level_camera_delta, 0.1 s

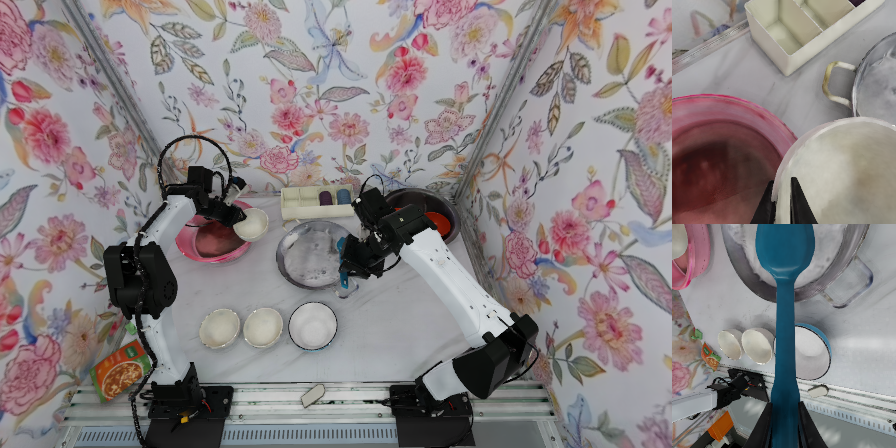R 23 612 365, -48 87 10, 85 49 -21, 19. L -310 713 625, 38 81 45, 80 -4 -60, 10. Camera 872, 0 77 64, 100 0 0

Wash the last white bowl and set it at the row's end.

R500500500500500500481 L531472501517507500490
